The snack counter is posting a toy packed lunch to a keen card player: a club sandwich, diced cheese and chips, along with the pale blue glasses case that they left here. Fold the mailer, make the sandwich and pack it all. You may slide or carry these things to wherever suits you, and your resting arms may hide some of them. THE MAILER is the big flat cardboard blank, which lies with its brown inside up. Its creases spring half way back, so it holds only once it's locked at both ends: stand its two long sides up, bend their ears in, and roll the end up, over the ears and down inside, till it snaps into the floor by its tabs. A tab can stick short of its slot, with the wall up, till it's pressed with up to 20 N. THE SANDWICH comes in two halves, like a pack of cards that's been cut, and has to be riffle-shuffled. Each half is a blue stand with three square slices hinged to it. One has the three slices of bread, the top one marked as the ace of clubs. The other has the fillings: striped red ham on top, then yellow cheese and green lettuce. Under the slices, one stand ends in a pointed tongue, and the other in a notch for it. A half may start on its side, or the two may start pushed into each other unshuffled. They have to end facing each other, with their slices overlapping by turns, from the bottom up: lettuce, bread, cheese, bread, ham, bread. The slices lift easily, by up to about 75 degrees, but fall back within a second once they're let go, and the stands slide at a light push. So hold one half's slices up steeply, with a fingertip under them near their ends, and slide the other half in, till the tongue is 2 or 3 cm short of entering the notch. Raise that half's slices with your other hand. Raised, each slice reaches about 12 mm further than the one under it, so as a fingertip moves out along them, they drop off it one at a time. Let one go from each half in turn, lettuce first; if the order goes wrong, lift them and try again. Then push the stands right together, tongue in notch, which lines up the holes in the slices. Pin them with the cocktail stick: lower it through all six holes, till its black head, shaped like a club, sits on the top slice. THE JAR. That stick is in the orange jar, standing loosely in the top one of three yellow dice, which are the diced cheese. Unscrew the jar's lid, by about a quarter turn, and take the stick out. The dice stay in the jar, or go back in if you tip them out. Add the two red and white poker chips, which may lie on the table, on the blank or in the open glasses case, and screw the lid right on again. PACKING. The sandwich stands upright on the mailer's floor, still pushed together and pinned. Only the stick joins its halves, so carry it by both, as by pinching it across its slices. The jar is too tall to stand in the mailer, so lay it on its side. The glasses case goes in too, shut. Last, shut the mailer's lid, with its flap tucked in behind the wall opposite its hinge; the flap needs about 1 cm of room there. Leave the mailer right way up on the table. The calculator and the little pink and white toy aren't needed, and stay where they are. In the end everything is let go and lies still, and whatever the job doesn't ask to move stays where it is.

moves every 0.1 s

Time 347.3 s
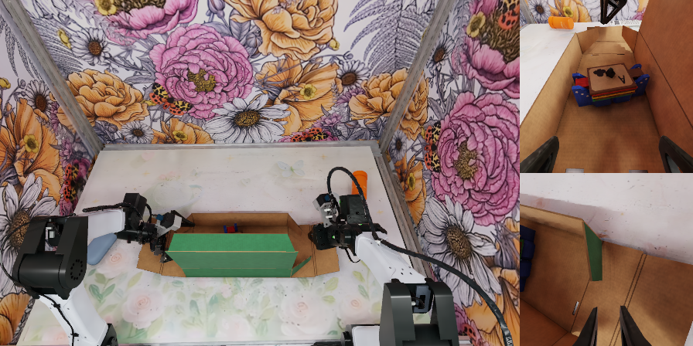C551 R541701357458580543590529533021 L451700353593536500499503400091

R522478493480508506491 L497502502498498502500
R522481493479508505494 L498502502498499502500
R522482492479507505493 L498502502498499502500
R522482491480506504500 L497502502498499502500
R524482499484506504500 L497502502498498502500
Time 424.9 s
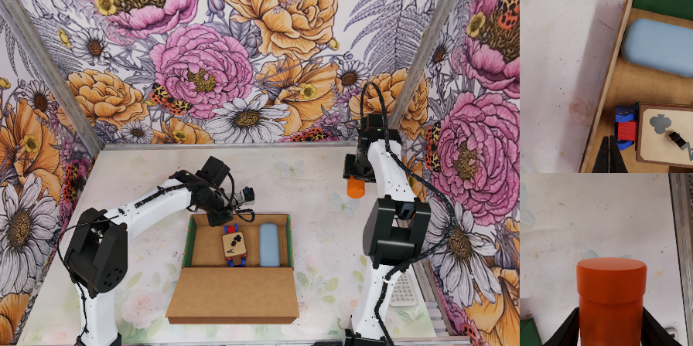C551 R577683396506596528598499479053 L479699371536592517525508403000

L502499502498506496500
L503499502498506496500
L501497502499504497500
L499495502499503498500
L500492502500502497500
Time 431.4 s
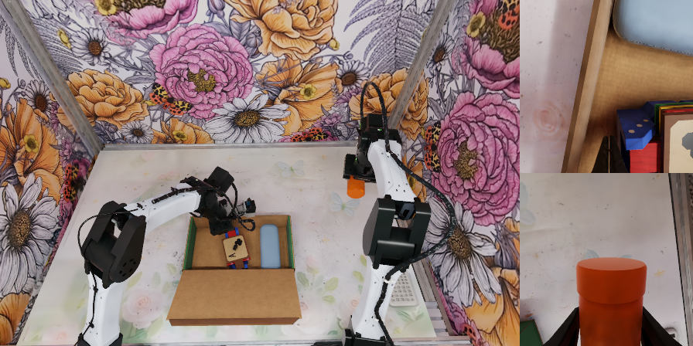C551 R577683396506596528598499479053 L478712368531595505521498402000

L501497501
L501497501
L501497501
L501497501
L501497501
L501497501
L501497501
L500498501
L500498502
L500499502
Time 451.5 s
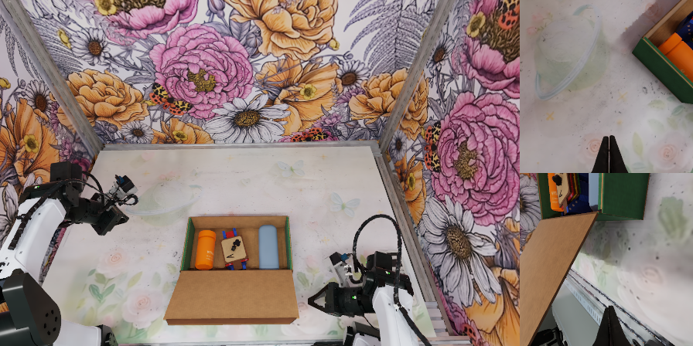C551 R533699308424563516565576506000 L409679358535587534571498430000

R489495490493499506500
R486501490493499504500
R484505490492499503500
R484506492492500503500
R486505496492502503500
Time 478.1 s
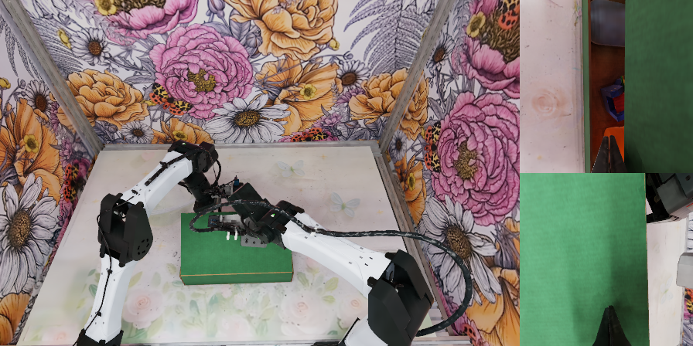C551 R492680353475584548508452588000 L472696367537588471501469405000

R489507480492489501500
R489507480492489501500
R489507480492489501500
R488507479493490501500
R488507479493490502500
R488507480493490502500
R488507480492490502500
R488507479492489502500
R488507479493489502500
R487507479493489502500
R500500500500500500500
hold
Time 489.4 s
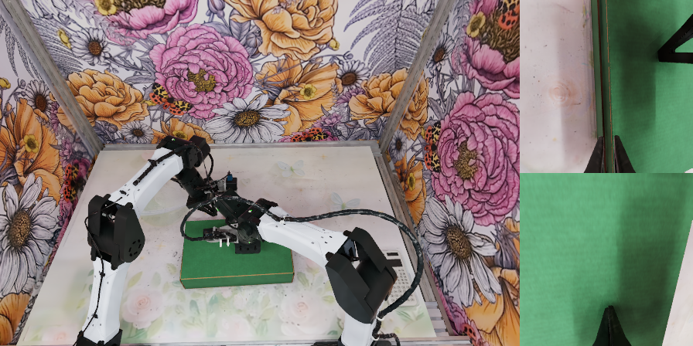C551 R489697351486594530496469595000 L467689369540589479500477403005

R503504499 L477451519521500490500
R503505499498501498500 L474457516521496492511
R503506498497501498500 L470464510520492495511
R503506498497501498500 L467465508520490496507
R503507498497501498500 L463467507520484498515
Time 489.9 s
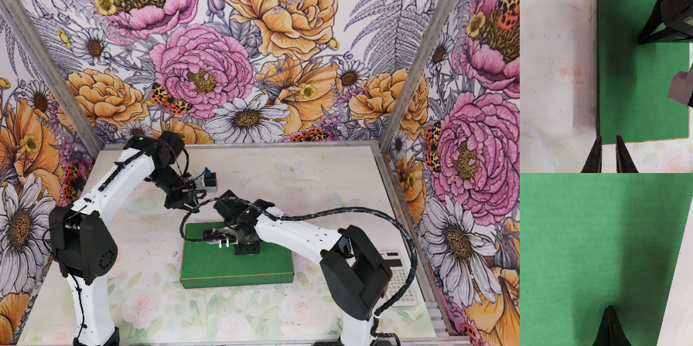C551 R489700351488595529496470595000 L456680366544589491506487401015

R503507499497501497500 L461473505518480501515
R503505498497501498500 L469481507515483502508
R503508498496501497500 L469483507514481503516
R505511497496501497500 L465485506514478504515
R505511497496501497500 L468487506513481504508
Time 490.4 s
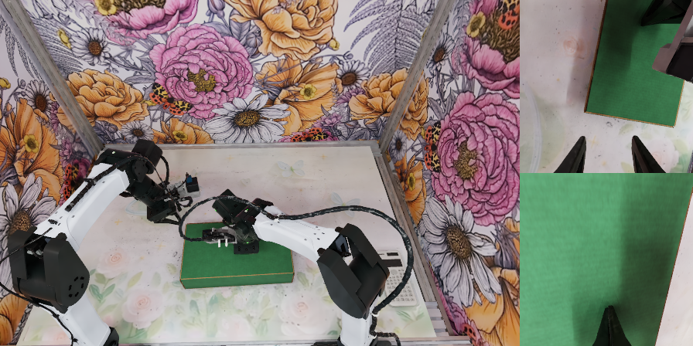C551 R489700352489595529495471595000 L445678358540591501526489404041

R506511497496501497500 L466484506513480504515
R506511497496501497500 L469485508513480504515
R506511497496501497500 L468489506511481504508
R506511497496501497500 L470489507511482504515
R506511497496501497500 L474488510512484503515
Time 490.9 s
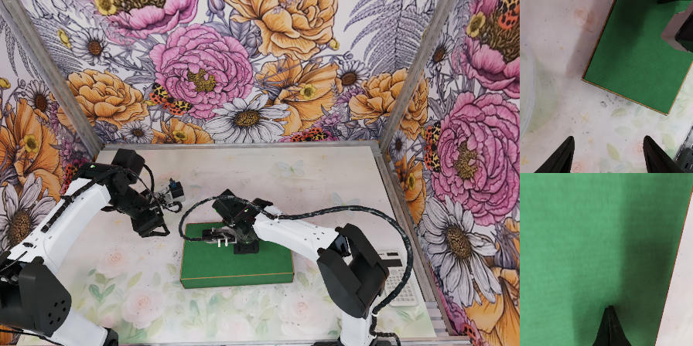C551 R488700352489595529495471595000 L436678352535593508545491411066

R506511497496501497500 L477489511512486503508
R506511497496501497500 L479488513512488503500
R506511497496501497500 L481487514512489503500
R506511497496501497500 L482487515512490503500
R506511496496501497500 L484488515512491502500
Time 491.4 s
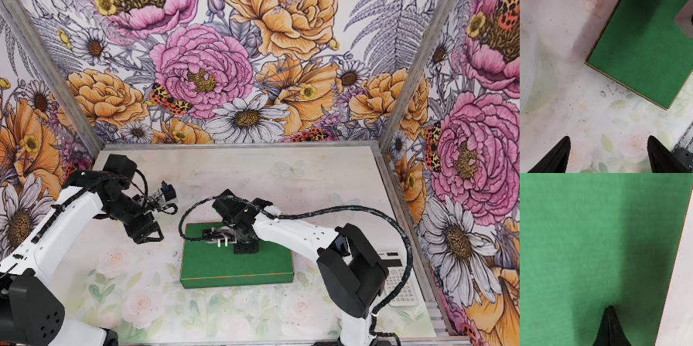C551 R488700352489595529495471595000 L432678350532594510553491416069

R506511497496501497500 L486488513511493502500
R505511497497501497500 L489489512510495501500
R505511497497501497500 L490488512510496501500
R505511497497501497500 L490488513510496501500
R505511497496501497500 L491488513510496501500
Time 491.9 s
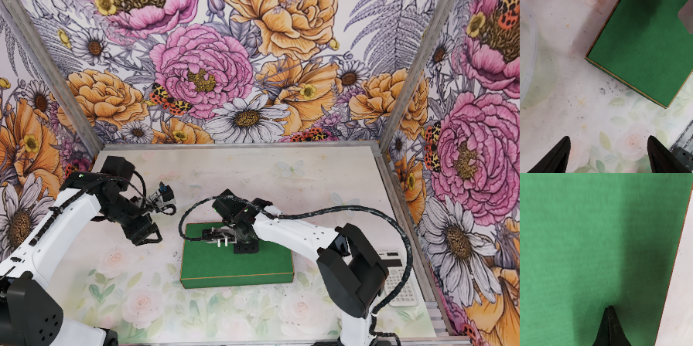C551 R488700352489595529495471595000 L431679349531594510556491418069

R505511497496501497500 L491488514510497501500
R505511497496501497500 L491488514510497501500
R505511497496501497500 L491488514510497501500
R506511496496501497500 L492488515511497501500
R506511496497501497500 L492488515511497501500
R506511496497501497500 L492487515511497501500
R506511496497501497500 L492487515511497501500
R506511496496501497500 L492487515511497501500
R506511496496501498500 L492487515511497501500
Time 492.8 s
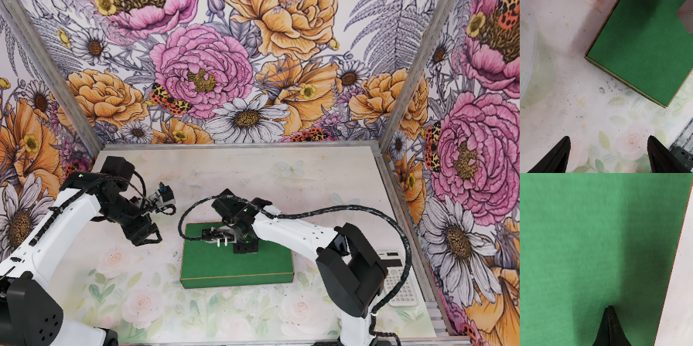C551 R488700353489595529495471595000 L430679349531594510556490418069

R506511496496501498500 L492487515511497501500
R506511496496501497500 L492489515510497501500
R506511496497501497500 L495492513508498501500
R506511496497501497500 L497496510505499501500
R506511496497501497500 L499498508503500501500
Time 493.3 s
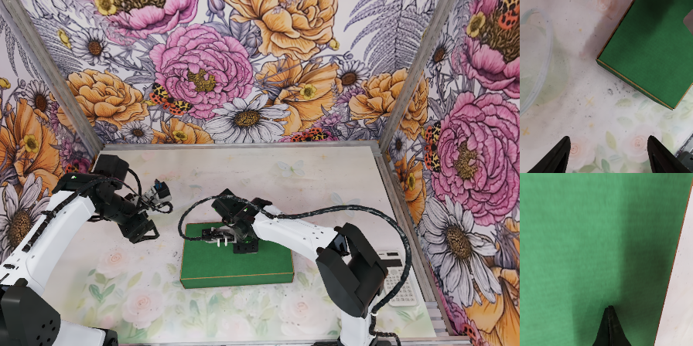C551 R488700353489595529495471595000 L429676351530594517558496419069

R506511496496501498500 L499498507503500501500
R506511496496501498500 L499498506503500501500
R506511496496501498500 L499498506
R506511496497501497500 L500497506
R506511496497501497500 L500497506
R506511496497501497500 L500497506
R506511496497501497500 L500497506
R506511496496501497500 L500497506
R506511496496501498500 L500497506
R506511496496501498500 L500498505
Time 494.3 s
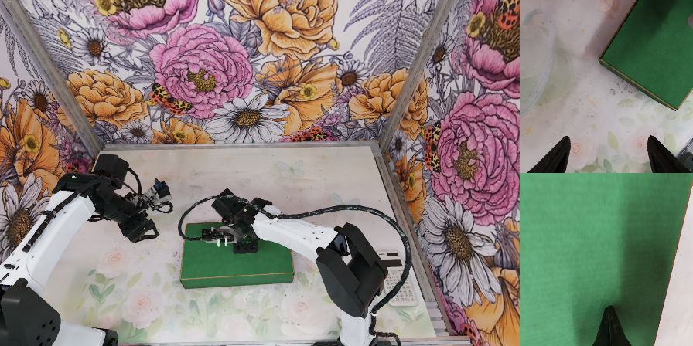C551 R488700353489595529495471595000 L428676351529594518558498419069

R506511496497501497500 L501498504
R506511496497501497500 L501498503
R506511496497501497500 L501498502
R506511496496501497500 L500498502
R506511496496501498500 L500498502
R506511496496501498500 L501498502
R506511496497501497500 L501498502
R506511496497501497500 L501498502
R506511496497501497500 L501498502
R506511496497501497500 L501498502
R506511496496501498500 L500498502
R507486495500501504514 L500498502
R508462495504502509506 L500498502
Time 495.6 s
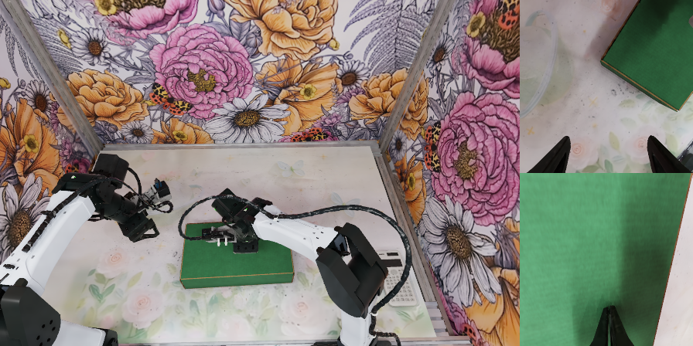C551 R489699353488595530496470595006 L428676352529594519558498419069

R521456491502506511512 L501498502
R531454485498509513507 L500499501
R538460483495512513507 L500499501
R543473481491514510514
R544482479488514509514
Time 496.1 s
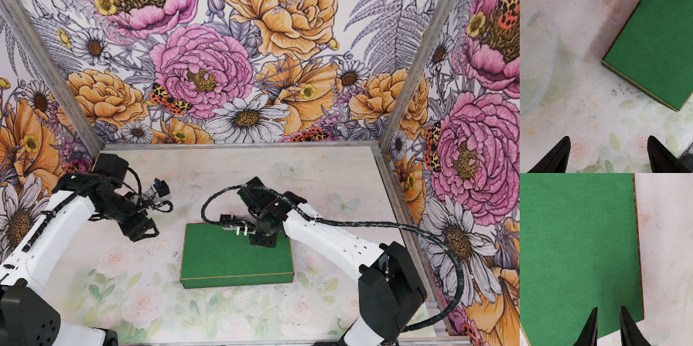C551 R499687352480593532510469595020 L428676352529594519558498419069

R540486478487513508508
R541486479487514508515
R541485479488515509515
R538486480489514508508
R539486480489514509514
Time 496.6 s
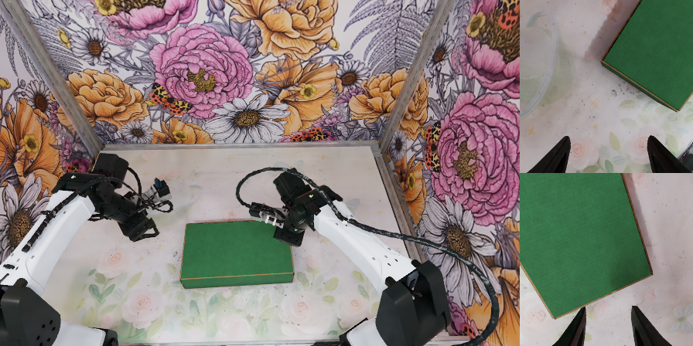C551 R517683350479595525532483593042 L428676352529594519558499419069

R537485480489513509514
R536485480490513509508
R523488480492508507500
R516488481494505506515
R514488483495504506515
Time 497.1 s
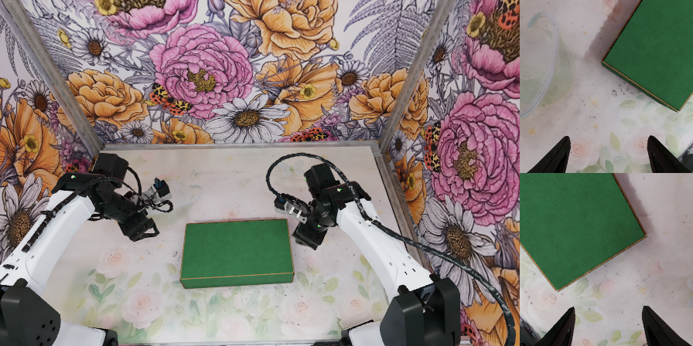C551 R531680348477595519549494587066 L428676352529594520558499419069

R515487485496504506508
R515486487497504505500
R510485487498502505500
R506485488499501505500
R505484490500501505500
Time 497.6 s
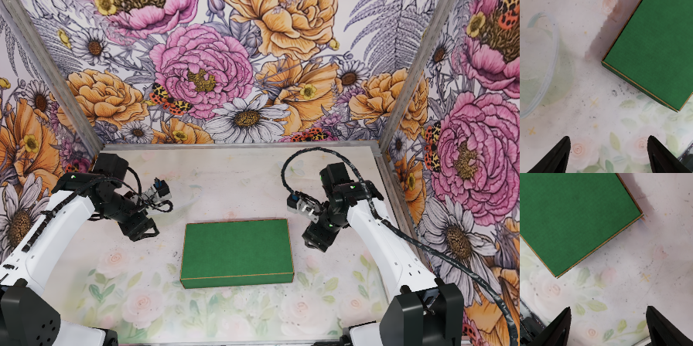C551 R537680346476596516555500584070 L428676352529594520558499419069

R505482491501501504500
R505482492501501504500
R504482492502501504500
R501483492502501504500
R498484492502500504500
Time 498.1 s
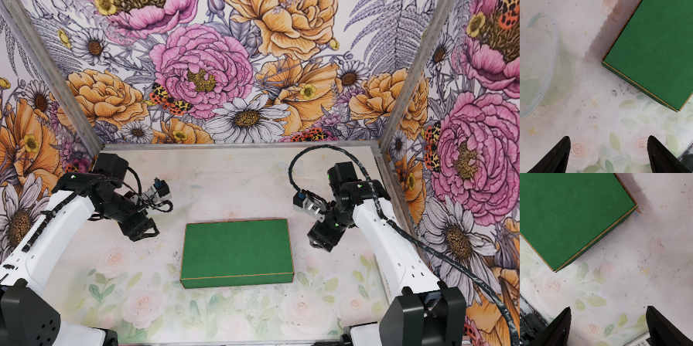C551 R540679346476596516558501582070 L428676352529594520558499419069

R497485492502499504500
R497485493502499504500
R497485494502499504500
R496485494502499504500
R496485494502499504500
R496485494502499504500
R496486494502499504500
R496486494502499504500
R497486494502499503500
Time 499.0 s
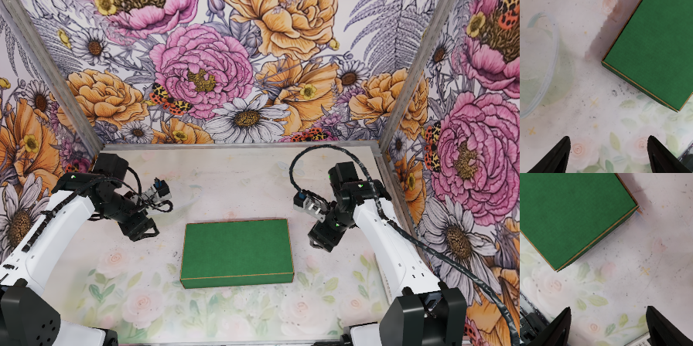C551 R540679345476596515558502582070 L428676352529594520558499419069

R497486494502499503500
R497486494502499503500
R497486494503499503500
R497486494503499503500
R497487495502499503500
R497489496501499503500
R497491496501499503500
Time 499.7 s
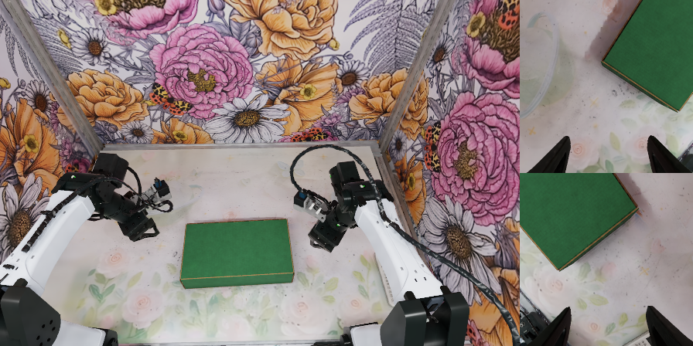C551 R540678345475595516557501582070 L428676352529594520558499419069

R497492496
R498493496
R498493496
R498493496
R497493496
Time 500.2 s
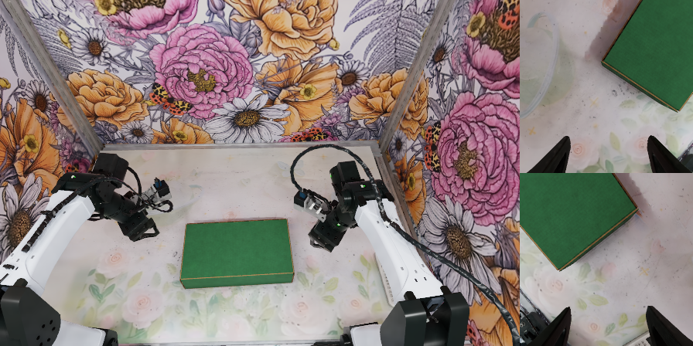C551 R540677345474595517557501582070 L428676352529594520558499419069

done
